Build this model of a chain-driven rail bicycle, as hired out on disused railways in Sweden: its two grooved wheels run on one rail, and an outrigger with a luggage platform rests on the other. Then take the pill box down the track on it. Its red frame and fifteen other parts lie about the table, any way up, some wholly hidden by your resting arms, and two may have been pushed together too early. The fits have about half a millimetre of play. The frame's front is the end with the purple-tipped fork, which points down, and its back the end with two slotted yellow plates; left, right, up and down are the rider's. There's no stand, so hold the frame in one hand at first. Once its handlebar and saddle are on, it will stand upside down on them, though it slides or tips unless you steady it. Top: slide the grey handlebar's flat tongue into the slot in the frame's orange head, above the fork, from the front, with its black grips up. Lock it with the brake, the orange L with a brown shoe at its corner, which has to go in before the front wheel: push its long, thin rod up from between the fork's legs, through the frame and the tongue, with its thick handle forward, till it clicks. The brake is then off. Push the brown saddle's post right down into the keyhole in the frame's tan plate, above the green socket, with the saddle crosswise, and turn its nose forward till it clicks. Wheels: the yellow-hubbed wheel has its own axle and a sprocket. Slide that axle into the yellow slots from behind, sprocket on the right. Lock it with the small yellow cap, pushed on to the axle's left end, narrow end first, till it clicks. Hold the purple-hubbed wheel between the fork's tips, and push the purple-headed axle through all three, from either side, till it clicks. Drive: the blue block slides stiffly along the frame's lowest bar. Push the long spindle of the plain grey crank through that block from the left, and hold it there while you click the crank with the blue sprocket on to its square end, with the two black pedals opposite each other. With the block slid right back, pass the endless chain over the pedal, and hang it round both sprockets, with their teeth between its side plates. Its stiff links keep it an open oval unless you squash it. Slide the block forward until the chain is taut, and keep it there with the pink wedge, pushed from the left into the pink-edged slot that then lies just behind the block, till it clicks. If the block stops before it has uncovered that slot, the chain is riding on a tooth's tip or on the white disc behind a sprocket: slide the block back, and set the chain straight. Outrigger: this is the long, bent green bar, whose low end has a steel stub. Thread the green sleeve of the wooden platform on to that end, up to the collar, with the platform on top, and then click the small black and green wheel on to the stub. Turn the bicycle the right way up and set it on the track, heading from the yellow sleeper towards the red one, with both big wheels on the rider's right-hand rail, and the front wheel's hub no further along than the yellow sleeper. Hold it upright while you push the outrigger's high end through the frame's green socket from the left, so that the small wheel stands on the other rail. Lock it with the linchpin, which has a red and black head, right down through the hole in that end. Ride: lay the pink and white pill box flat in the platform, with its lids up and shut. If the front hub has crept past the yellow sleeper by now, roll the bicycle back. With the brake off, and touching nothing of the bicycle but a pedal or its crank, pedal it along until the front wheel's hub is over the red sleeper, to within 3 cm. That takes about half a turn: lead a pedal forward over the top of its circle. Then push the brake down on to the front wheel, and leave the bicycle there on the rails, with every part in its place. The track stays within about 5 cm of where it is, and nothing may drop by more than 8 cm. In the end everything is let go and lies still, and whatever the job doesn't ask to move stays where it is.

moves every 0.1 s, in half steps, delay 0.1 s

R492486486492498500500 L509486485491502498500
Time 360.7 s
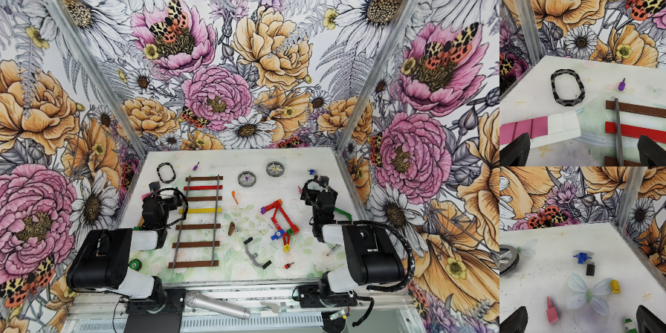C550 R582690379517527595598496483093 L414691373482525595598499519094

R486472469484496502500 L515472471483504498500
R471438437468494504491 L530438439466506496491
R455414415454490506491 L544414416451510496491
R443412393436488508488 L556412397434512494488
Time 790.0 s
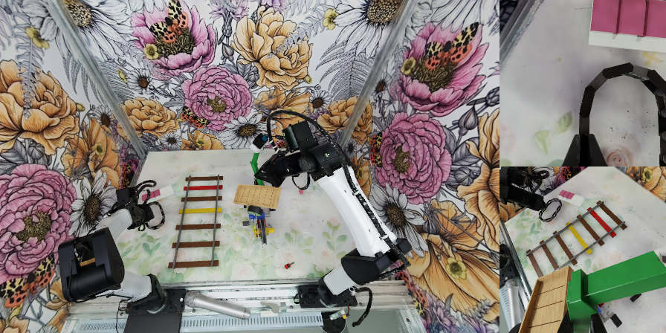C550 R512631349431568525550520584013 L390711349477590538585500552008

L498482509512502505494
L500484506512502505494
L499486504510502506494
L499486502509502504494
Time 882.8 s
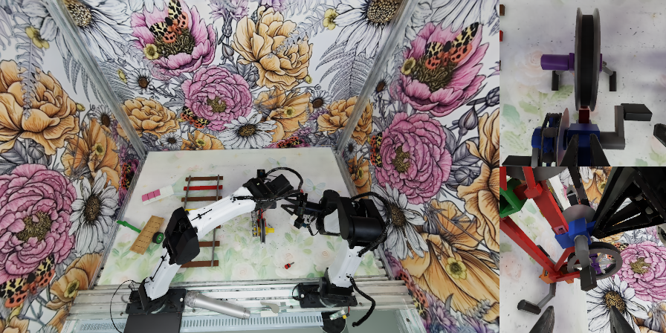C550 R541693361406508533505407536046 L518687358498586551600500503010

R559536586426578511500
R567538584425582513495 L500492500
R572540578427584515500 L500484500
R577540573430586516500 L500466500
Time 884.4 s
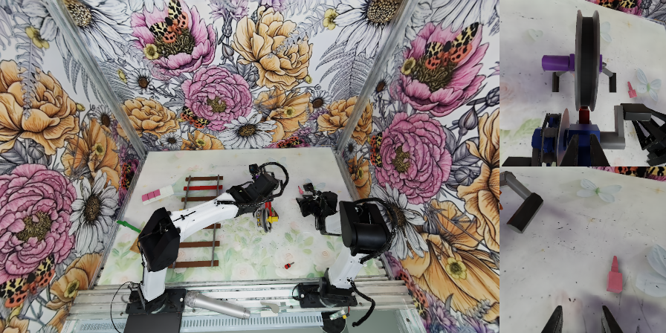C550 R567714377463550578591501542033 L521681368527566570593465497010

R555488521500540494500 L478288510594504399491
R549484520504530491500 L463326491592504402491
R544480519507526488500 L448364476589504407491
R542480520507524486500 L446378468581504415491
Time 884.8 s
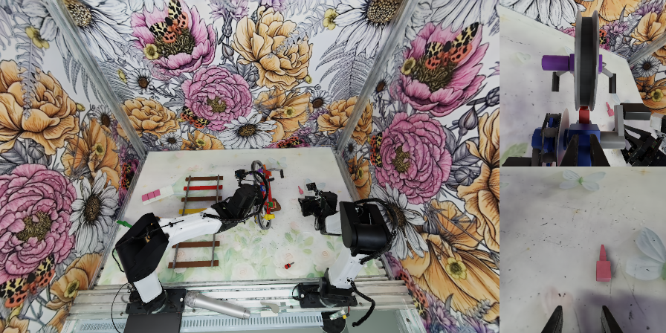C550 R569715377468553579594506534033 L515679368540540582583446486010

R542478520509524485500 L445382463575504423491
R538482519507522488500 L461360471568504429491
R533488516505518488500 L478346481560504437491
R526494514504514491500 L498340492552504447491
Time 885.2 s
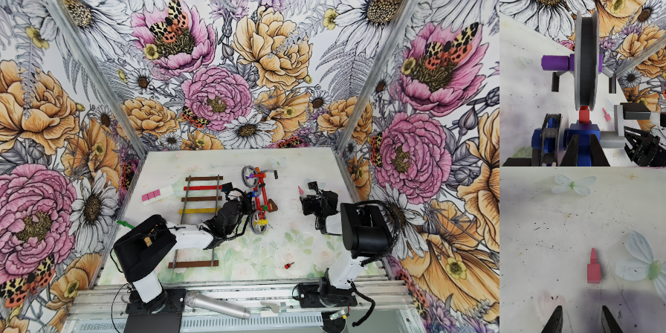C550 R572714378474553581596503529033 L507684364545522587574437478010

R520494511504510493500 L510342499546504453491
R513492511505508495500 L512356497539504459491
R506492509505504497500 L511372495534504464491
R502492508 L509380496533504467491
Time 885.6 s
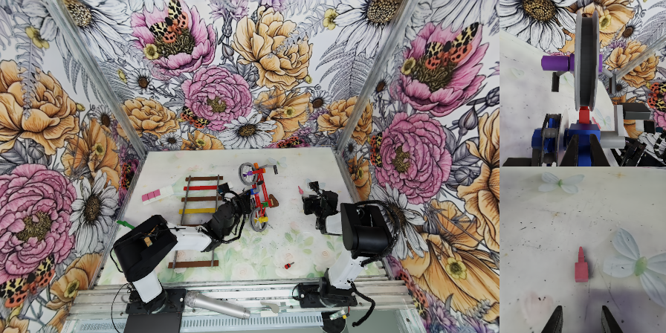C550 R574714379480553582597500524033 L506679364546512588570433473010

R500492506 L509382496531504467491
R497496503 L507390496529504468491
R497498503 L505400497525502471491
L503412497521502476491
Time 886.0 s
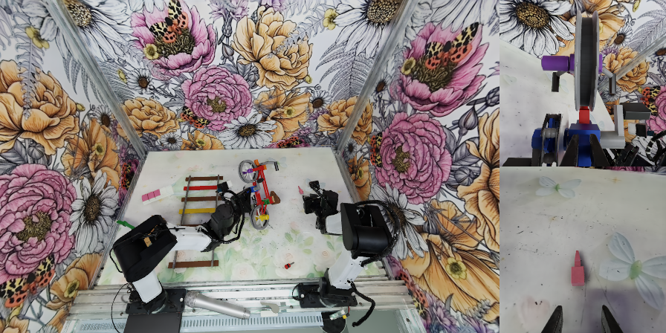C550 R575713379481552583597499523033 L507675364547506588566432469010

L501432498518502481491
L499458498511500487491
R499504498 L501484498504500493491
R498504499
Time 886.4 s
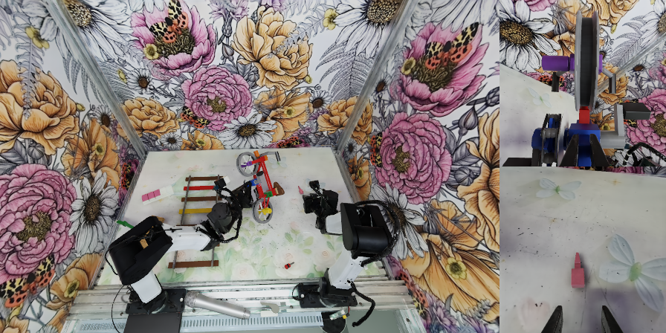C550 R575712380481551584597499523033 L507664364547493588559429463010

R498504499 L501510502
L501510502
L501510502
L501510502
L501510502
L501510502
L501510502
L501508502
L501508502
L501508502
R495508505 L501508502
R493512514498496501500 L501508502
R490516525 L500508500
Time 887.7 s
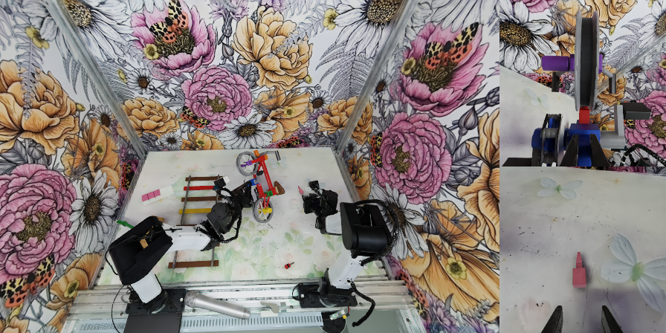C550 R574713380480552583597499524033 L507664364547493588559428463010

R490516532500496500500 L500506500
R489514528 L500504500
R491512523 L502504499
R495508520
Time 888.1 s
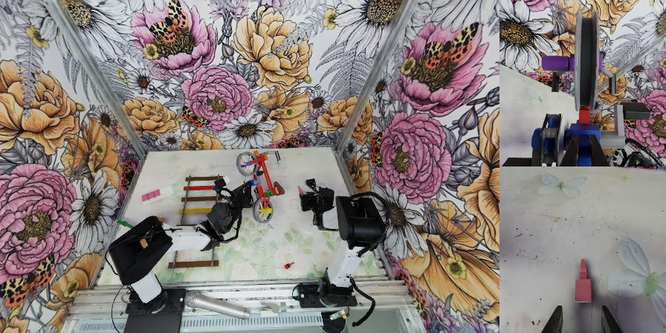C550 R572717384478553582596500527033 L507664364547493588559428463010

R497506519
R498506517
R503504512
R503506512
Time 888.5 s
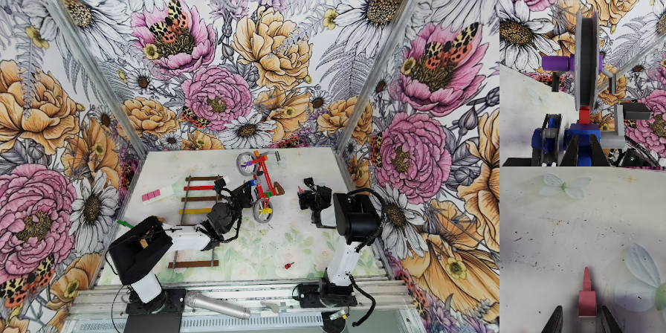C550 R571718387476552582596500528033 L507664364547493588559428463010

R504506514
R503506512
R506504507
R509502502
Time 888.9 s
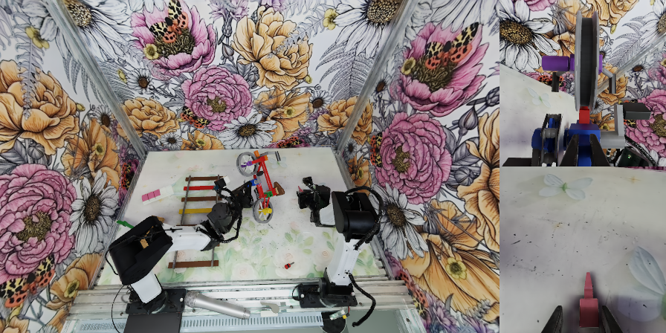C550 R570719389476552582596500528033 L507664364547494588559428463010

R509502502499504498493
R509502502499504498493
R509502502
R509502502
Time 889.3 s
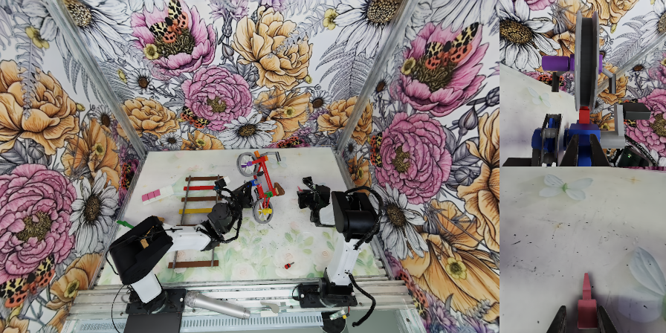C550 R570719389476552582596500528026 L507665364547494588559428463010

R509502502
R506502500
R504502501500502500474
R504502499500500500474
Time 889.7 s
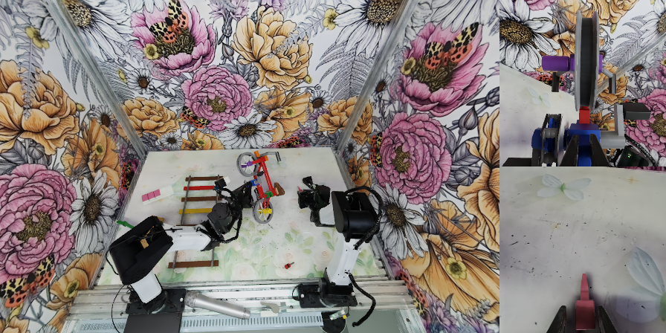C550 R570719389477552582596499528021 L507665364547494588559428463010

R504502499498500501485
R501502498498500501485
R499502498498500501485
hold
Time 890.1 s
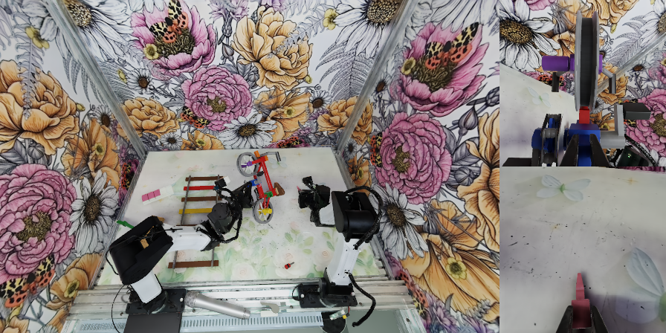C550 R570719389477552582596499528015 L507665364547494588559428463010

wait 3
R499492498 L500502500502500499491
R499482498 L500504500504498499491
R496460499497500503490 L500506500
R493438498495498505490 L500502500506496498491
R481408499487496520490 L498494499508498498491
R468392498476492533490 L497488497507498496491
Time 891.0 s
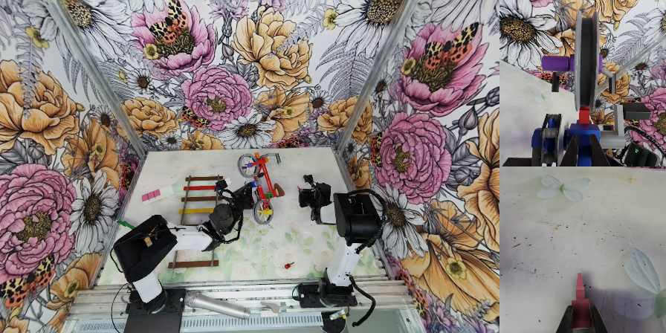C550 R570715389477554581596502527015 L508667365546495588560429464010

R448384476459490550490 L495486497507498496491
R436388451445488560490 L495488497506498498491
R433396416434488565490 L497490497
R432398396428488566490 L498496499
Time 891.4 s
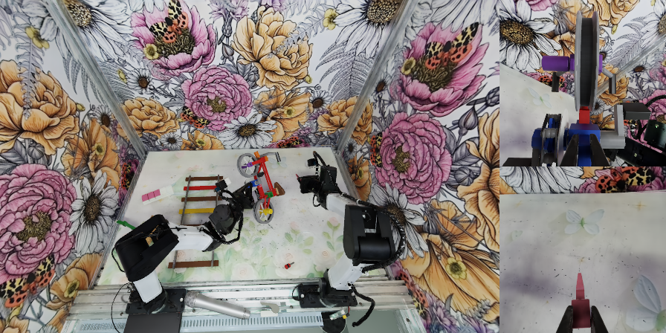C550 R565693391463556574593524529015 L508666365546492589559428463010

R435400378430490564490
R440396371433492559490
R439408375434496556490
R437416386434498554490 L499504498
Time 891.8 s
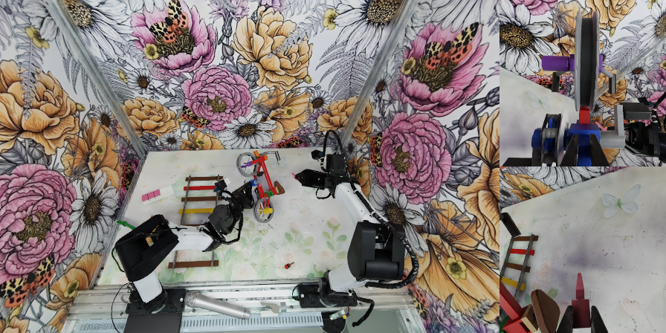C550 R557675380445562556581555520015 L508665365545491589560429462010

R431442408429500554490 L499504498
R426462428427502552490 L499504498
R420478446426502548490 L499504498
R419492457423502545490 L500504500
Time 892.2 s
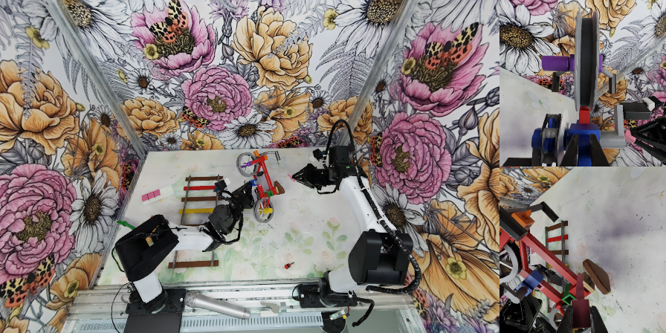C550 R549665371433562541567574498015 L508665365545491589560429462010

R426494461426502540490 L498504501
R433488464431504537490 L498504501
R437482465436504533490 L500504500
R439480464438504531490 L500504500
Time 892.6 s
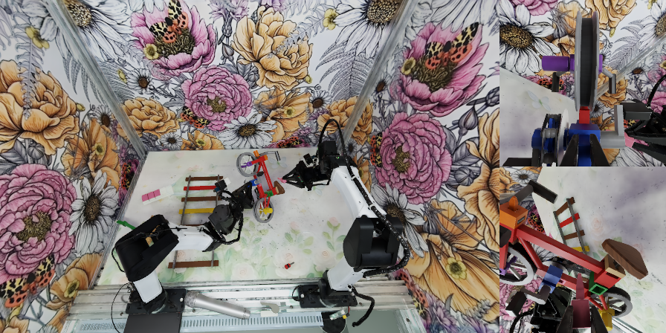C550 R540665369424561523554579470015 L508665365545491589560429462010

R444482467441502528490 L500504500
R448484468444502525490 L498504501
R455484468450502521490 L498504501
R457484468454500520490 L500504500
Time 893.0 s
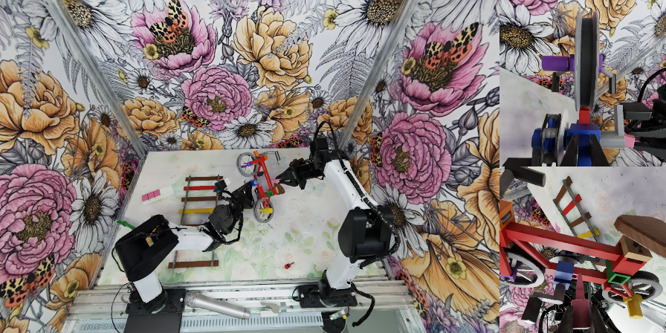C550 R533664367419558512545574450015 L508665365545491589560429462010

R459482469457500517490 L500504500
R461484471459500517490 L499504498
R468486473465500515490 L500504500
R473486474469498514490
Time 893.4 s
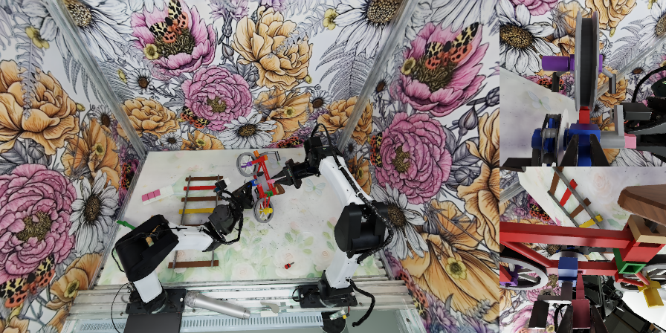C550 R528663366417556504541566437015 L508665365545491589560429463010

R479486476476498512490
R482488480485496512490
R486488479488496511490
R487488481490494511490
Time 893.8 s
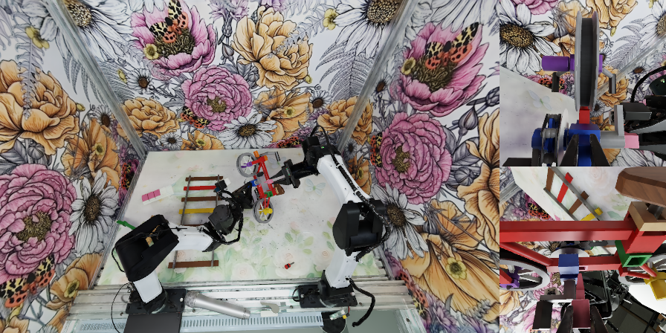C550 R527663365416554501539562432015 L508666365545491589560429463010

R487490481490494511490
R487490481492494510490
R488492485494496508490
R491494488497496505490
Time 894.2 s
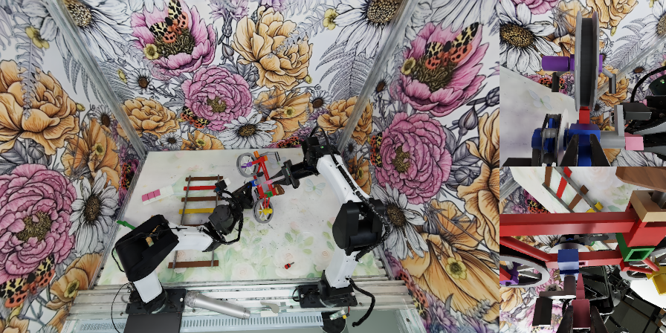C550 R526662364415552499538561430015 L508666365545491589560429463010

R496498493
hold
hold
hold
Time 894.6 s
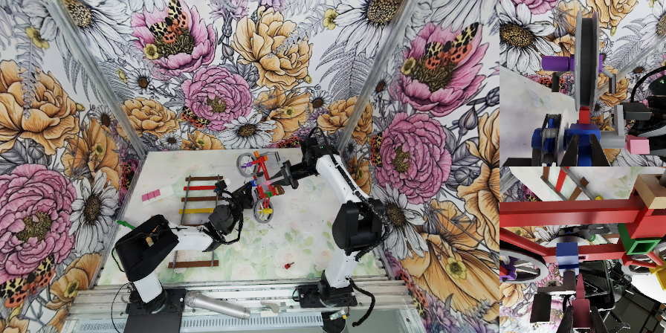C550 R525661363414550497537560430015 L508666365545491589560429463010

hold
R501504502
R499508502501502502490
R497512505503502503490
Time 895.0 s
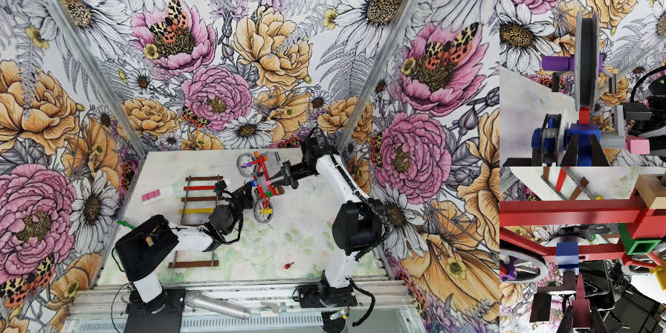C550 R525661363414550497538561430015 L508666365545491589560429463010

R493516506503504503490
R493510506503504503490
R491504506503504505490
R491500504505506505490
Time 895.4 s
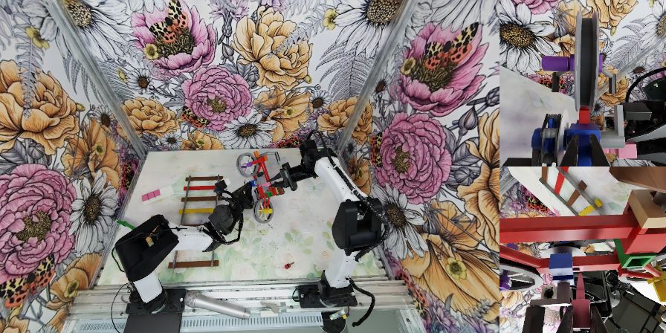C550 R525665364413550498537561430015 L508666365545491589560429463010

R492498502505506505490
R494492502505504505490
R494482502507502502490 L499496498
R496482501507502502490 L499494498
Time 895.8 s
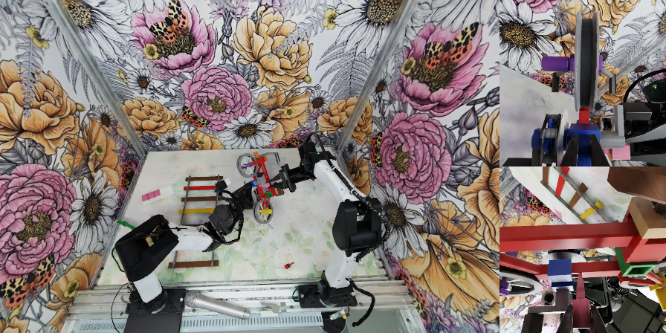C550 R524667364412548499535561429015 L507666365545492589561429463010

R496484499507502502490 L499494498
R496484499507502502490 L499494498
R498486499 L499494498
R499490498 L499494498
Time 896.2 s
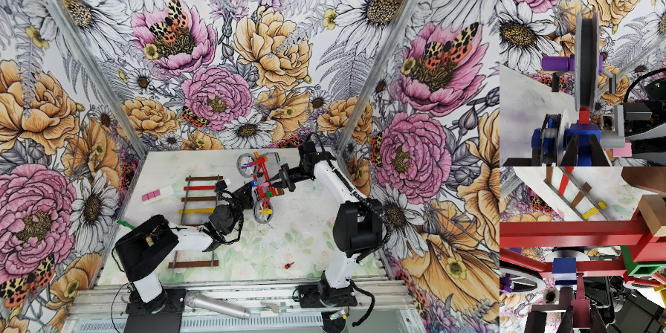C550 R523666364412548500534563430014 L508666365545492589561430463010

R502496499 L498494501
hold
hold
hold
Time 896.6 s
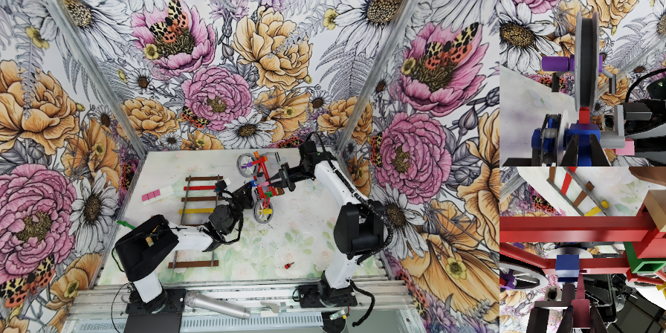C550 R523665364412547501533564431014 L508666365545492589560429463010

R502502499
R501502498498500501490
R503502497
hold
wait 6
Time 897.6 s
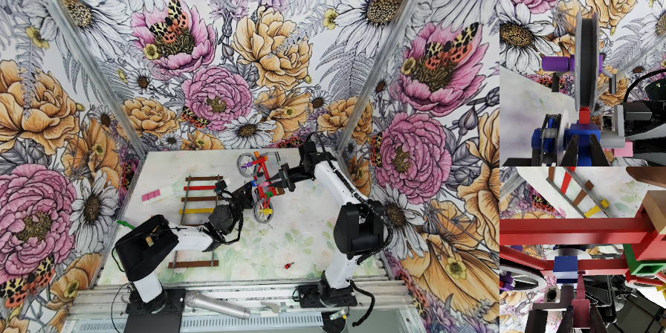C550 R523665364412547501533564430014 L508666364545491589560429463010

hold
hold
hold
hold
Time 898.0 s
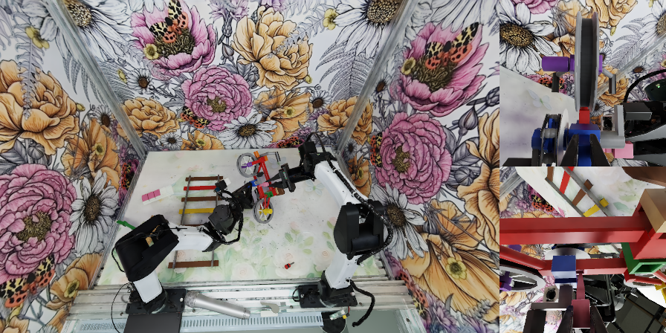C550 R523665364412547500534563430014 L508666364545491589560429463010

R500500500502502499490
R500498500
R501496502
R502494508504504501490
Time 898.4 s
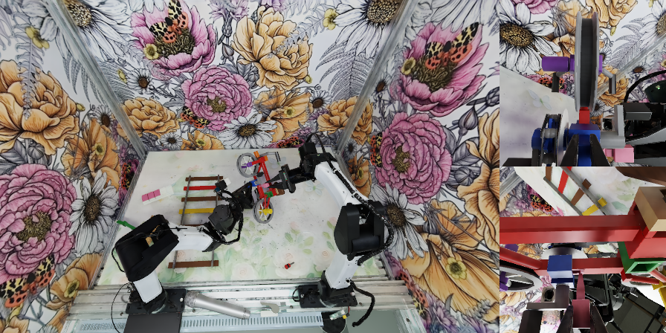C550 R523665363412547500534563430014 L508666364545491589560429463010

R502496508
R501498504
hold
hold
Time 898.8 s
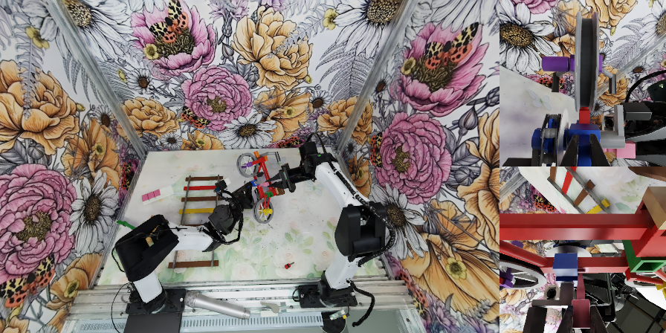C550 R523664363412547502533565431014 L508666364545491589560429463010

hold
hold
hold
hold
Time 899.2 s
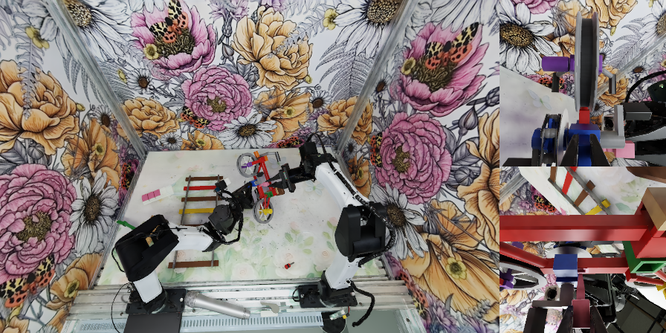C550 R523665364412547502532564431014 L508666364545491589560429463010

hold
R501500502
hold
R501502504
R499502504499500498490
R497506505
R494508508
R492512510
R493514512
R493516512
R493518512
R492518510
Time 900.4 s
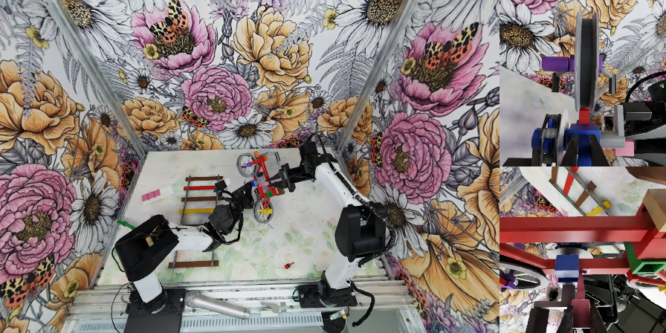C550 R523664364411546503531564430014 L507666365545491589560429463010

R492518510
R494518510
R494516510
R494516510
